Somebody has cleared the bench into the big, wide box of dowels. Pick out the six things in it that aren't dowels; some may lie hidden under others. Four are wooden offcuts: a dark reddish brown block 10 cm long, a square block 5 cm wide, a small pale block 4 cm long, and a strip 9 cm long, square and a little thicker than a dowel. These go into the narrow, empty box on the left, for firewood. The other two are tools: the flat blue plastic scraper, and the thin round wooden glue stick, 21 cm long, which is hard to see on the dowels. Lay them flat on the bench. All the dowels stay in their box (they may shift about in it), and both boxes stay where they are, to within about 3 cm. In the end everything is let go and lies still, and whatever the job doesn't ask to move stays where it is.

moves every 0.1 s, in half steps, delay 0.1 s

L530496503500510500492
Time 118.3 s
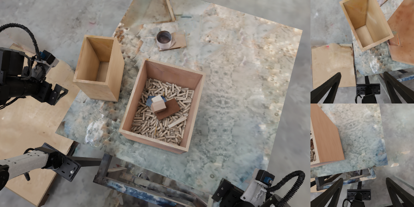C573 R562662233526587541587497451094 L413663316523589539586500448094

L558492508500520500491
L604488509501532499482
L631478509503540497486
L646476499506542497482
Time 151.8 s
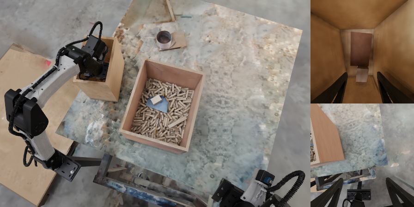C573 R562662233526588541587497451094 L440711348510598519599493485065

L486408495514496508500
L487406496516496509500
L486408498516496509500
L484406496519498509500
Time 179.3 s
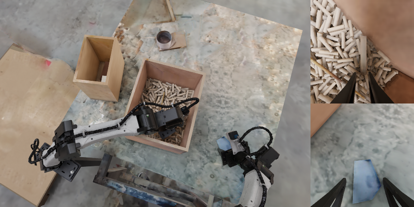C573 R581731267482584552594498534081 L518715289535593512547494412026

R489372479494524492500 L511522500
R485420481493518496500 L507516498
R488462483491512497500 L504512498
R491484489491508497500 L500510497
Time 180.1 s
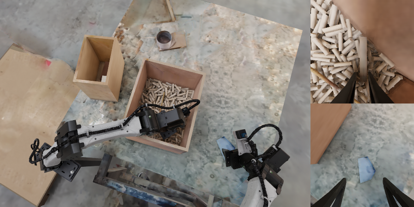C573 R580715265489586550597498524081 L519718289535593513547495412026

R500480500503502494500 L500504497
R501484501
R501492501
hold
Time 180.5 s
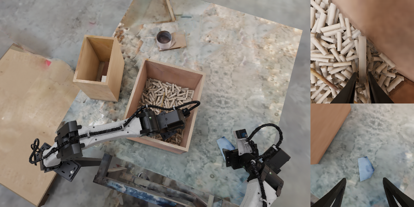C573 R579712265492586551597496523081 L519718289535593514547495412026

R500506500
R500506500
R500506500
R500506500
R500506500
R500506500
R500506500
R500506500
R500506500 L497502500500500503473
R500506500 L497502500500500503473
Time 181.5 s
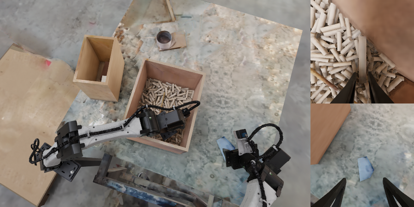C573 R580712265492586551597495523081 L519718289535593514547495412020

L497502500500500503488
L497500500500500503487
L497500500500500503487
L496488499497500500490
L494474497494500497490
L489448500491496492490
L485422505487494488490
L479398508485492484490
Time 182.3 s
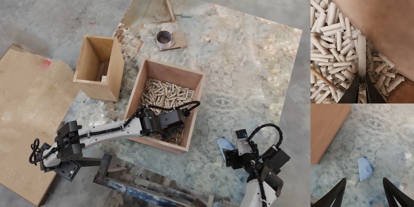C573 R580712265492586551597495523081 L519718289535593514548495412013

L475374509484490479490
L482378511488492478490
L496386510493494475490
L504404504495498476490
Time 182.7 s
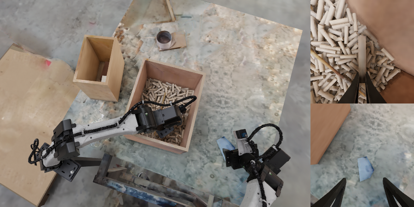C573 R580712265492586551597495523081 L515714290533594510552491415013

L507418501496500477490
L507420501498502479490
L509420503498500479490
L507426504499500480490
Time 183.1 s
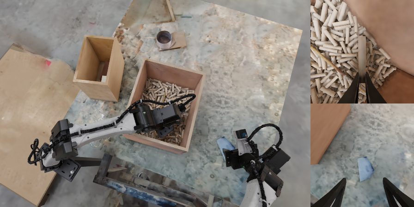C573 R580712265492586551597495523081 L515711289535593509552489415013

L506440505501500484490
L504466504501500490490
L504492501
L503510500
